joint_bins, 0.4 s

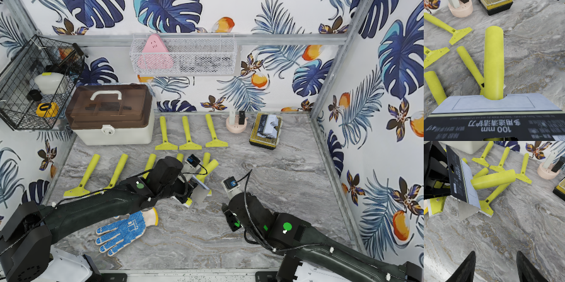R joints 57 47 38 -34 24 14, 200 -128 170, 70 33 -63, 49 -87 9, 50. L joints -48 85 55 -12 -1 -2, 286 -3 138, 51 -52 -68, -71 -70 1, 23. Camera -128 -61 883, 62 -1 -78, -1 -100 0

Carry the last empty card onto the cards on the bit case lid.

128 131 112 179 111 65 138 128 127 128 128 128 128 0
